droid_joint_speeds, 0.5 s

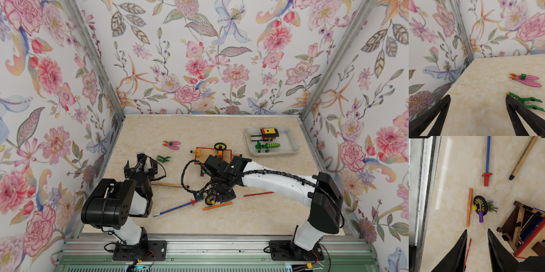R joints 59 99 79 -60 0 -53, 184 -1 116, 9 17 -98, 93 35 14, 32. L joints -3 92 8 76 -23 10, 344 353 116, 93 35 -12, 32 -92 -22, 92. Camera -137 60 876, 64 -1 -77, 0 -100 1

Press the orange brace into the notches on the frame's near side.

[0.30, 0.21, 0.15, -0.18, 0.47, 0.14, 0.66, 0.00, 0.00, 0.00, 0.00, 0.00, 0.00, 0.00]
